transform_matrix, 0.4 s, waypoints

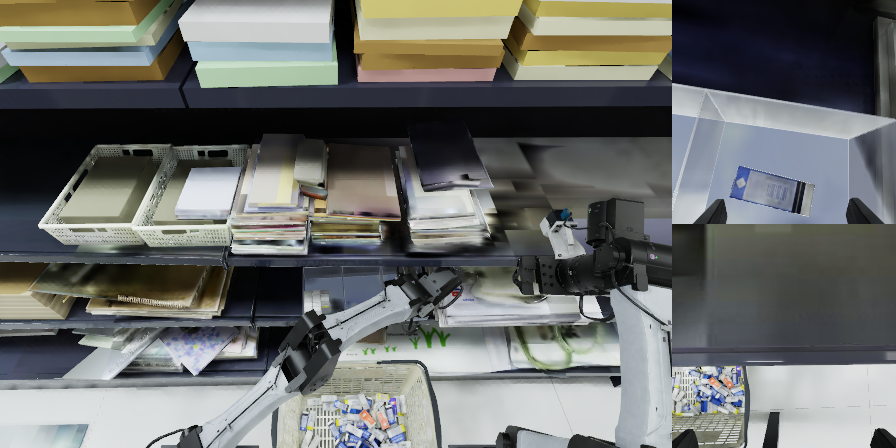R 272 -360 298, 46 0 -89, -2 -100 0, 95. L 407 -143 54, 70 3 -71, 17 -98 13, 68. Camera -83 35 882, 65 0 -76, 0 -100 0
right matrix: 0.887 -0.017 0.462 0.272 -0.017 -1.000 -0.004 -0.360 0.462 -0.004 -0.887 0.298; gripper: 0.095
left matrix: 0.691 0.172 0.702 0.407 0.217 -0.976 0.026 -0.143 0.689 0.134 -0.712 0.054; gripper: 0.068

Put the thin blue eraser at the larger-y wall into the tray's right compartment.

right matrix: 0.887 -0.017 0.462 0.272 -0.017 -1.000 -0.003 -0.360 0.462 -0.005 -0.887 0.298
left matrix: 0.702 0.159 0.694 0.404 0.222 -0.975 -0.001 -0.148 0.676 0.155 -0.720 0.061; gripper: 0.073
